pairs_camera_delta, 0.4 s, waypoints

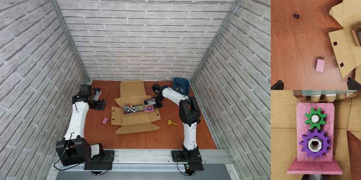R 172 154 971, -15 64 75, -11 -77 63, 16. L -270 116 804, 6 26 96, 98 14 -10, 85. Camera 901, 1 -63 -78

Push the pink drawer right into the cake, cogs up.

R: position x=-1 y=-6 z=-1 rotation rx=+0.7 ry=-0.1 rz=+0.2 grip=-6 | L: position x=+0 y=+0 z=+0 grip=-1
